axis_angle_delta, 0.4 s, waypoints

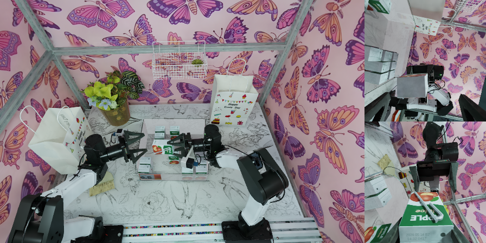R 287 1 219, -5 100 -2, 27 4 96, 50. L 302 116 237, 39 -92 -9, 17 -2 99, 92. Camera -133 -40 919, 62 -1 -78, -3 -100 -1

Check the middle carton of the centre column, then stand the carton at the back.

right position: -1.2 -0.5 1.8; rotation: 0.42 -0.83 0.36 6.9; gripper: 3.8
left position: 0.0 0.0 0.0; rotation: -0.93 0.33 0.16 0.1
